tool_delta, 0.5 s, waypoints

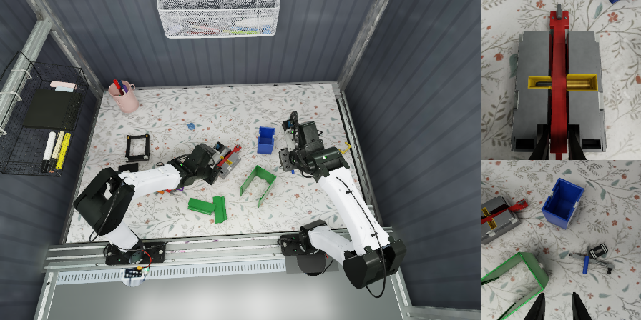R 158 759 411, -19 83 53, 94 0 34, 26. L -94 922 438, 36 81 46, 79 -1 -61, 17. Camera 965, 0 89 46, 100 0 0

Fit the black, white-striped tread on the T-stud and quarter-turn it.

R500500500500500500502 L503500500500501500505
